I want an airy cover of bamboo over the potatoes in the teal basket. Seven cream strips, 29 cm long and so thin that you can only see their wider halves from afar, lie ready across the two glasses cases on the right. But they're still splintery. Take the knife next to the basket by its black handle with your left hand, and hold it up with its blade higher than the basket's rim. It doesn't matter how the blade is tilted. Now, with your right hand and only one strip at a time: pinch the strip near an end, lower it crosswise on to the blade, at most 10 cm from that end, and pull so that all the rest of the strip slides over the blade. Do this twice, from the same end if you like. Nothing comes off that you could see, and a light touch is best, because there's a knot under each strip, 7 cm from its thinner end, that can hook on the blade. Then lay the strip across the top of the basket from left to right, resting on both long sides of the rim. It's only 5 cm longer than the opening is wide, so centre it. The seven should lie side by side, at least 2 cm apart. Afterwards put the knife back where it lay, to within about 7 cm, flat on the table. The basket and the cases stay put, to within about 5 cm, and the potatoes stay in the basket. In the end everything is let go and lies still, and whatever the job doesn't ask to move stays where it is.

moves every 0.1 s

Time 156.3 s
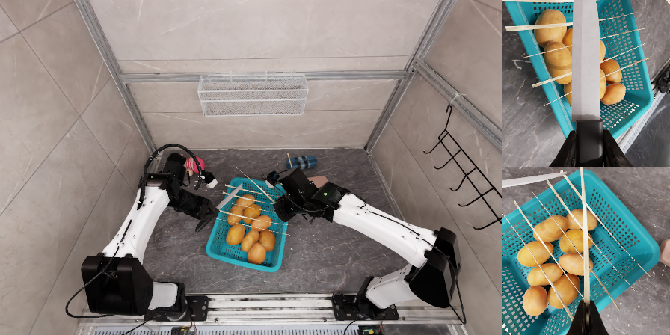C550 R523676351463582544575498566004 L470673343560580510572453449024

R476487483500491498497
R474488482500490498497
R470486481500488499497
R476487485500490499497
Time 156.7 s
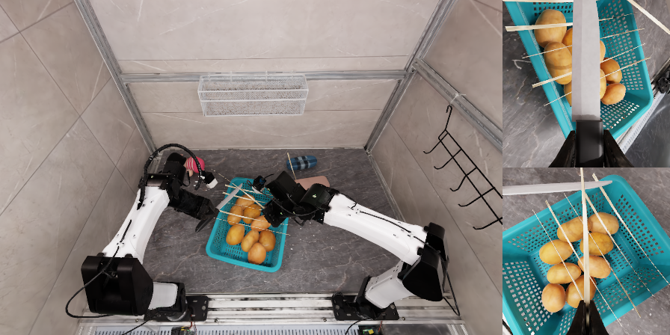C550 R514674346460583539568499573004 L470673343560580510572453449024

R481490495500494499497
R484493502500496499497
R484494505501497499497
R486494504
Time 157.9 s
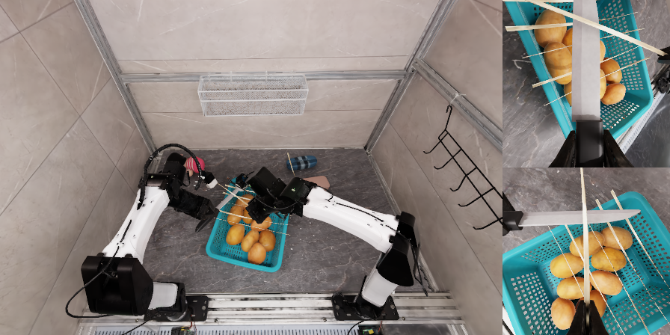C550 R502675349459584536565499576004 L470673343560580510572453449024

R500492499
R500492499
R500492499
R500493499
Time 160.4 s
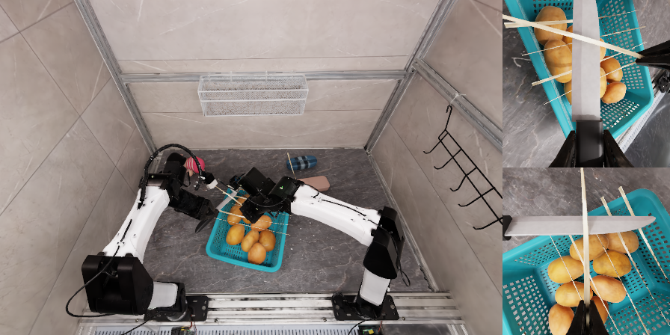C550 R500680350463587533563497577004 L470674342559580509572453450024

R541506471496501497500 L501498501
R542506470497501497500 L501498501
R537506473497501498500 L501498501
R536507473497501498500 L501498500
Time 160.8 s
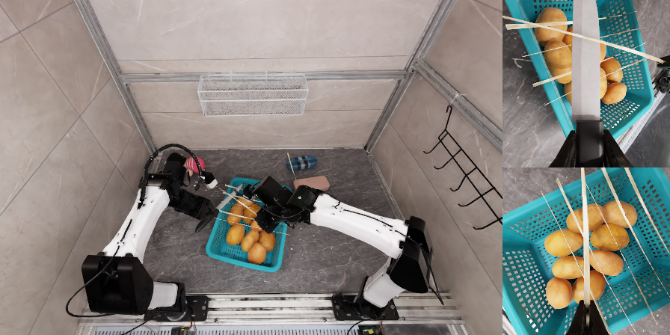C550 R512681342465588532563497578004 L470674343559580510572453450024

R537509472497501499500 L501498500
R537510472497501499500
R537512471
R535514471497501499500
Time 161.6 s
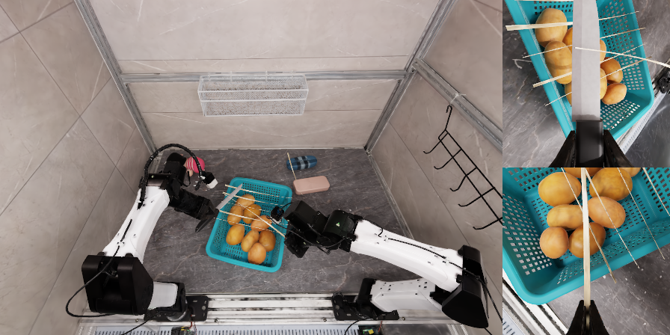C550 R533687325467590530562497578004 L470674343559580510572453450024

R533519476
R534520476
R534517477
R531511479498502499500
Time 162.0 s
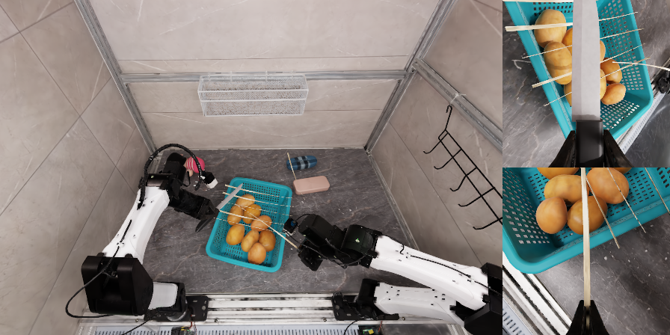C550 R542691318466589529562498579004 L471673343560580510572453449024

R518495489498503499500
R507484497499503499500
R499475502
R494467505
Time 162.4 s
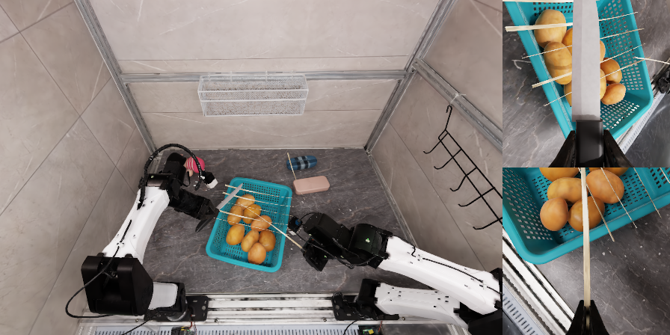C550 R543684318466589530562498578004 L471673343560580510572453449024

R499479503
R503492500
R507503497498502498500
R506504498
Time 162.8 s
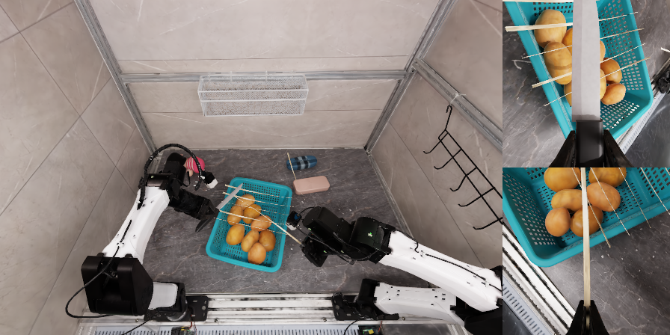C550 R542680318466589530562498578004 L471673343560580510572453449024

R505503499
R504503499
R503502500
R503502500
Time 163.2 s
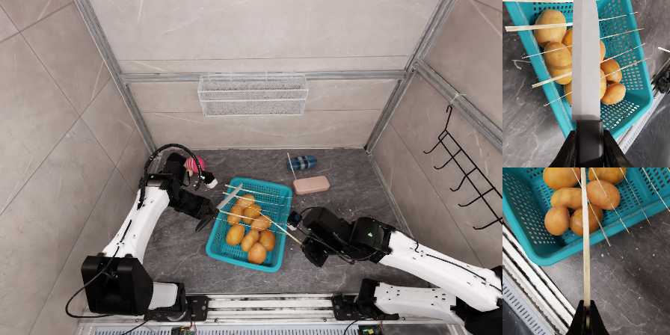C550 R543680318466589530563498578004 L471673343560580510572453449024

R503502500
R502502499
R502503499
R501503500
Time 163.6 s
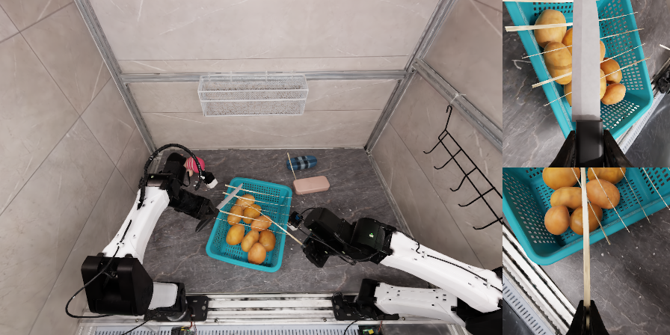C550 R543681318466589530563498577004 L471673343560580510572453449024

hold
hold
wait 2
R488496509
R477491518499500499500
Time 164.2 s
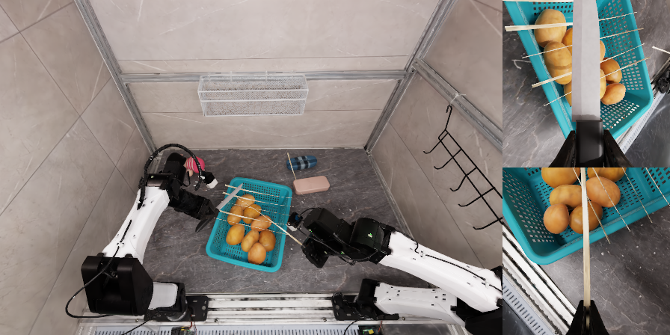C550 R543681318468590529563498577004 L471673343560580510572453449024

R466486526499500499500
R469484523
R469485521
R468483522501498503500
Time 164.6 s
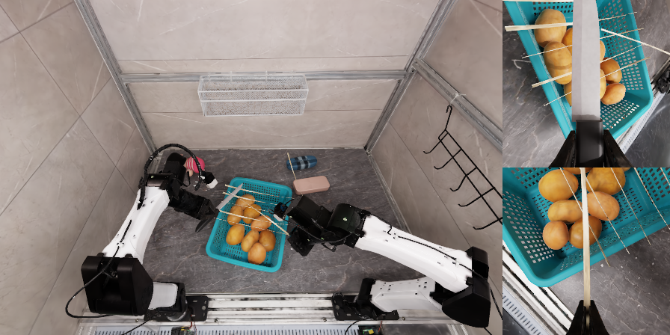C550 R534679325471592528565497576004 L471673343560580510572453449024

R461484528501498502500
R468489522
R468491521500497502500
R467491522501498502500
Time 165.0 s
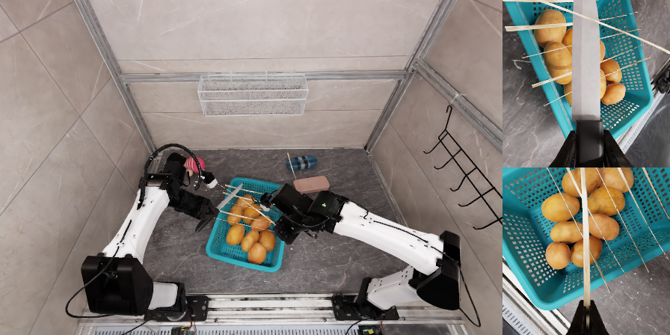C550 R524677332472592528565497576004 L471673343560580510572453449024

R460490527501498503500
R469493521500498502500
R469495522501498503500
R467495523501498503500
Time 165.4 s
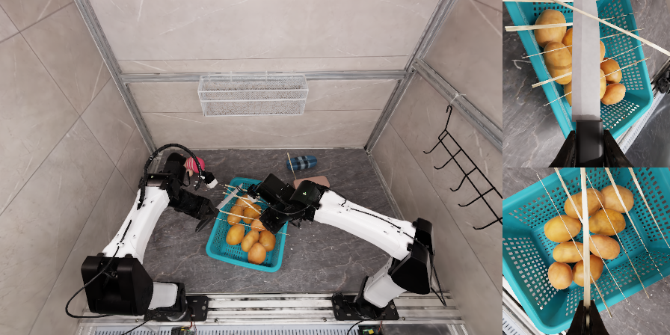C550 R514676339471592528565497576004 L471673343560580510572453449024

R460495527501498503500
R467497522501498503500
R469498522501498503500
R468497523502498504500
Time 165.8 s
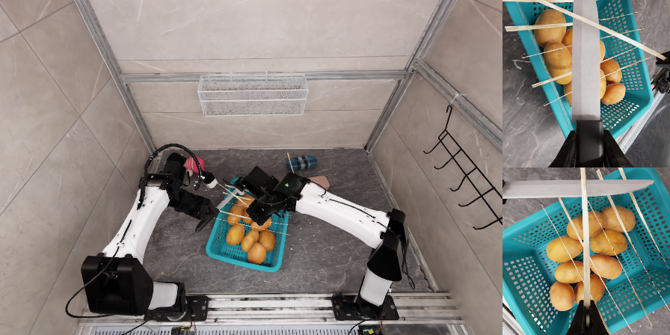C550 R504677347470591529565497576004 L471673343560580510572453449024

R461495528503498505500
R469498522502498504500
R481503512500498502500
R492506504499498500500
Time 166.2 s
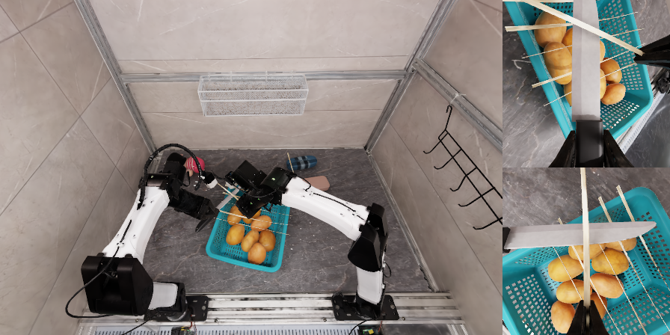C550 R497677352469590530565497576004 L471673343560580510572453449024

R496508501498498499500
R498512500497498498500
R500514498497498498500
R501516497496498497500
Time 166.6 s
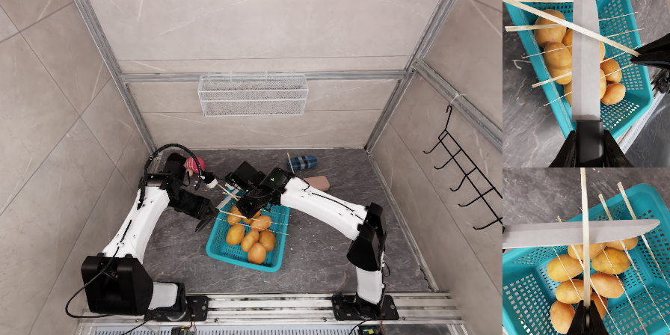C550 R497679352470591529565497576004 L471673343560580510572453449024

R508515492496498497500
R513511489496498497500
R523512481495498496500
R532509475494498494500 L501499502
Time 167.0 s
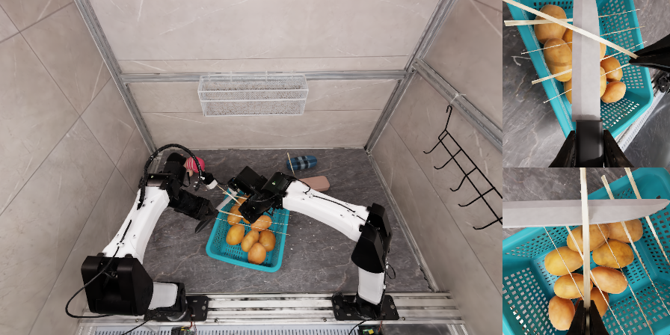C550 R501683349472592527564497576004 L470674342559580509573453451024

R538508470494498494500 L501499503
R539506469495498495500 L501499503
R534504472495498496500 L501499502
R532503473496498498500
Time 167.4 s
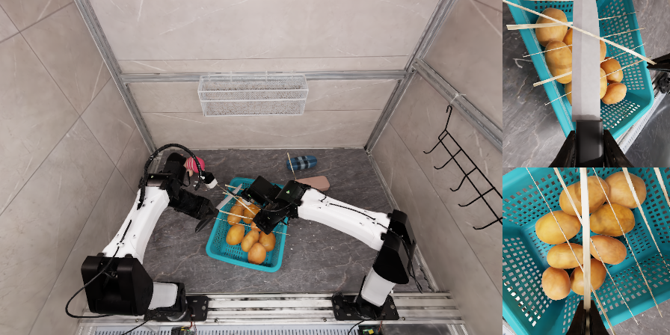C550 R514686340478595523564496577005 L470673343559580510573453450024

R531504473496499498500
R532505473496499498500
R531505473497499499500
R531508472496499498500
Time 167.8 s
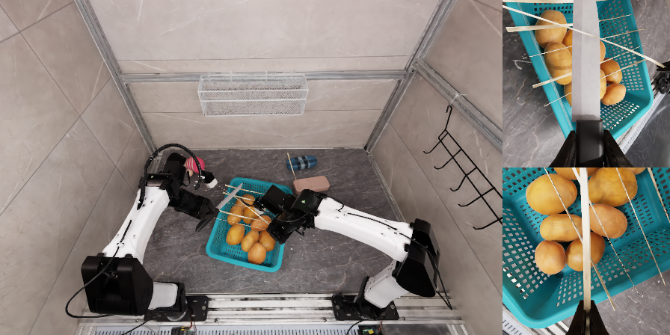C550 R525688333481596521564496577005 L471673343560580511572453450024

R530509472496499498500
R529510473496499499500
R531512472496499499500
R527510475496499499500
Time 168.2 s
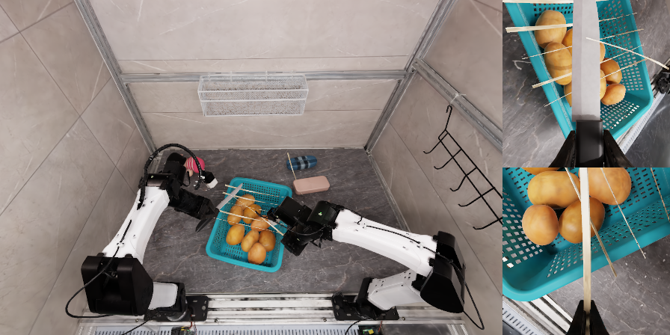C550 R536692325484597518564496577005 L471673343560580511572453449024

R526506474496499499500
R528503473496499498500
R523501477496499498500
R518497482495499497500
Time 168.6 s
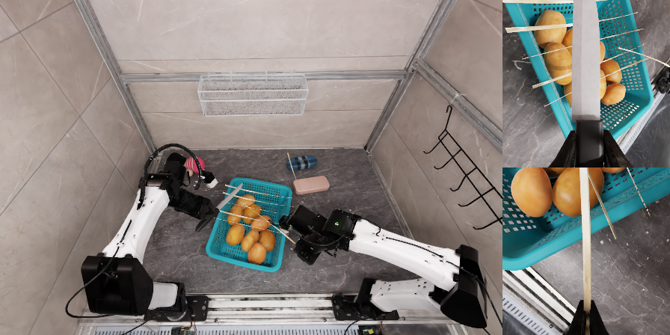C550 R545693319485597517564496577005 L471673343560580511572453449024

R513496487493499495500
R513496492491499492500
R513493498490499491500
R495493507492492493500
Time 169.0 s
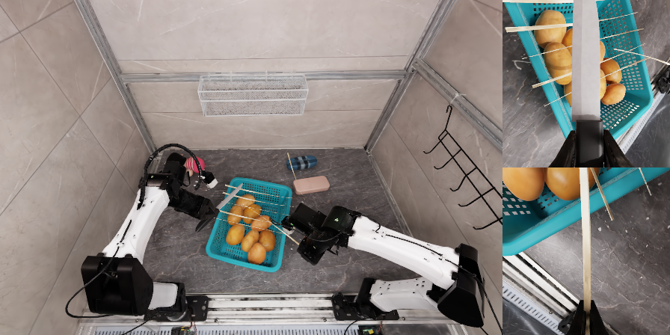C550 R548692318492599511564496577005 L471673343560580510572453449024

R479496511494483496500
R467498512496477498500
R464499512497475499500
R472497508498480500500
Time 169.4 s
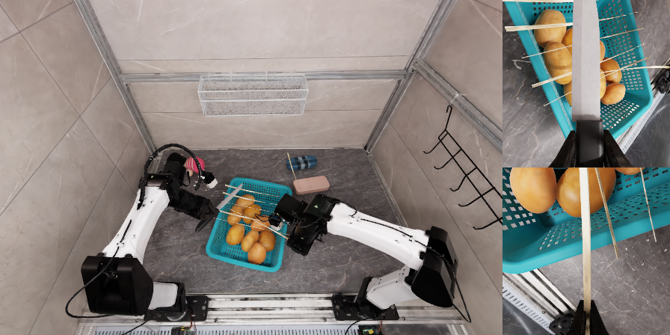C550 R540692324496600507551496586005 L471673343560580510572453449024

R473498507498481501500
R475499505498482501500
R475499505498482501500
R479500502498485501500
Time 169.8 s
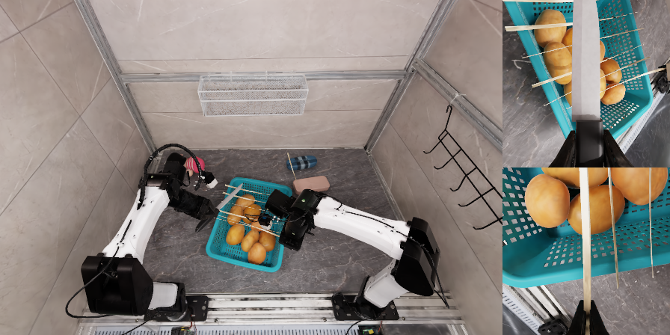C550 R534693328496600506538496592005 L471673343560580510572453449024

R484502499498489501500
R487505498498492500500
R489506498497494500500
R489507498497495500500
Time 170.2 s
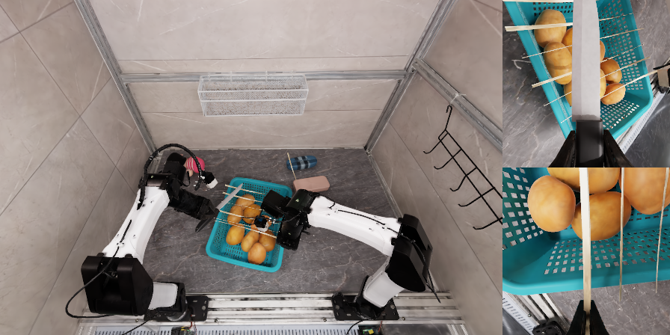C550 R533695328497600504533497594005 L471673343560580510572453449024

R490506498498495500500
R490506498498496500500
R490505498498496500500
R492504498498496500500
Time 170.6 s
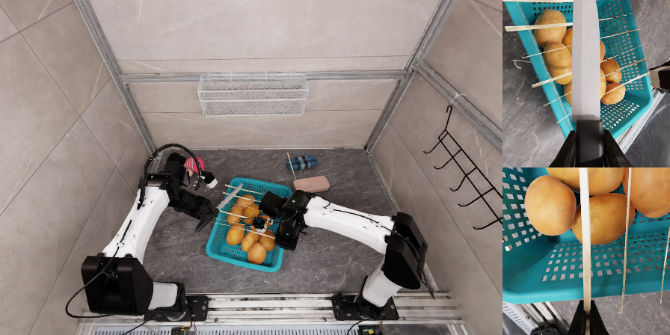C550 R532697328499600504532497595005 L471673343560580510572453449024

R493501497498497500500
R493500497498497501500
R493499497498497501500
R493499497499497501500
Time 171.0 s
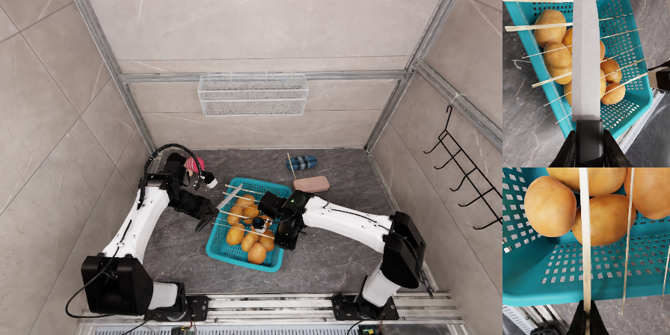C550 R531698328499600503531497595005 L471673343560580510572453449024

R494499497499497501500
R497499497
R498499499
R499500499
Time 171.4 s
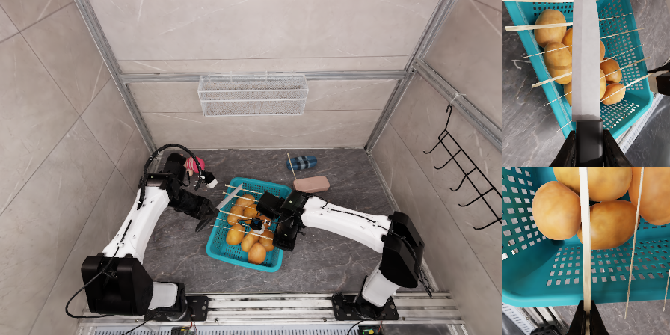C550 R530697328498600503529498596005 L470673343560580510572453449024

hold
hold
hold
R501500499499500499514
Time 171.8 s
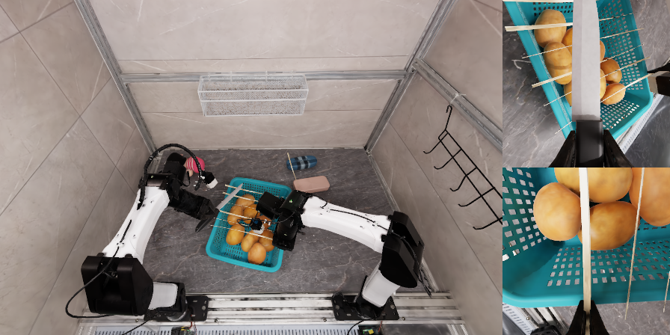C550 R530697328497600503529498596007 L470673343560580510572453449024

R501500500500500499514
R501500500500500499510
hold
hold
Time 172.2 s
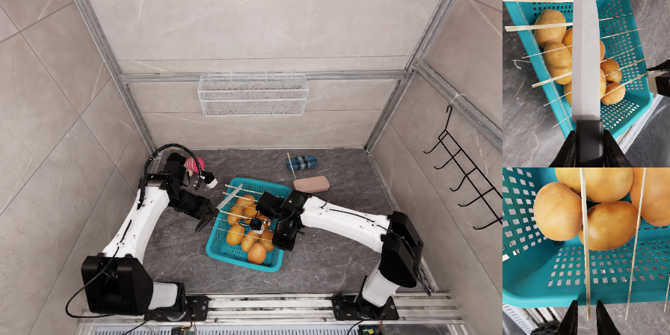C550 R530697328498600502529498596018 L470673343560580510572453449024

hold
R501483501501501503500
R501465502502501506500
R509465515504505509500
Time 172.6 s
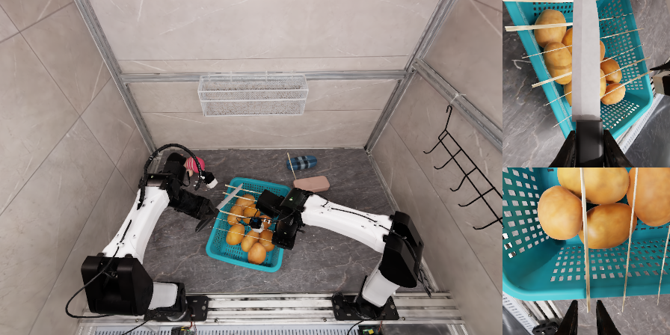C550 R529693328496600503529498596018 L470673343560580510572453449024

R518471526506510511500
R520483524505510508500
R521494527505511507500
R520502529505512507500
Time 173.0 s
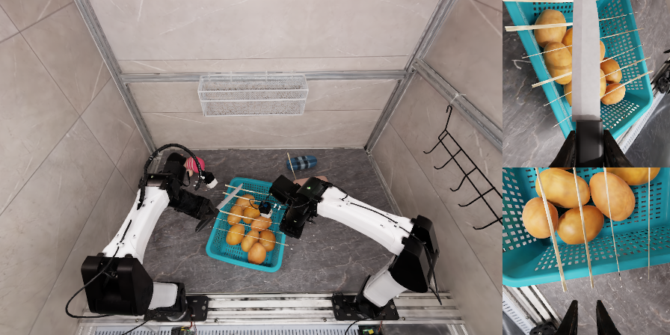C550 R535688336489599508539497592018 L470673343560580510572453449024

R520503532506512507500
R520500538508514509500
R518498540509513510500
R517498537509512510500
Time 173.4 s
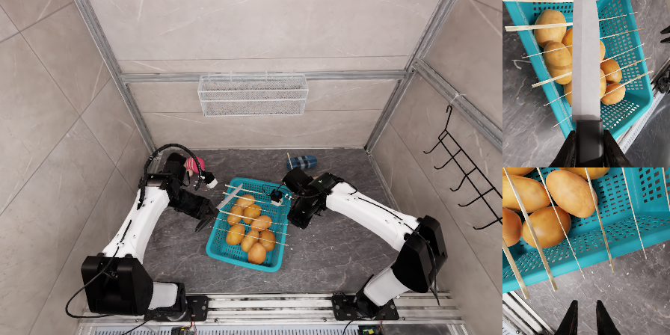C550 R542690346486598514553495585018 L470673343560580510572453449024

R518498539509513510500
R518498540510513511500
R517498538509512510500
R518497540510513510500
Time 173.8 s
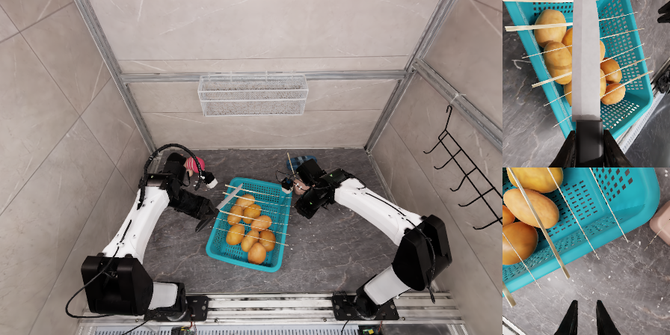C550 R549691357482596522565495576018 L470673343560580510572453449024

R518497541510513510500
R517499539510513510500
R518501541509514510500
R518502542509515510500
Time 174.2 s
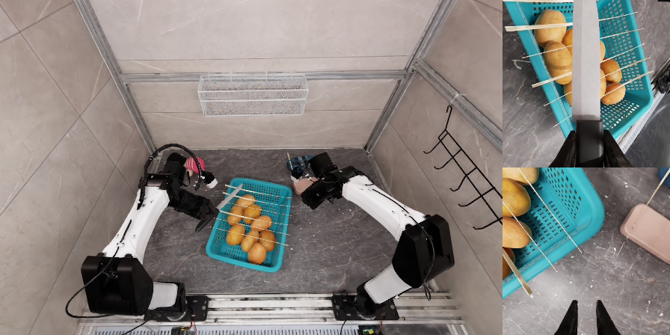C550 R555690368479592532575495566018 L470673343560580510572453449024

R518503541508514509500
R517508542509516509500
R516512543509518510500
R512511535508515509500
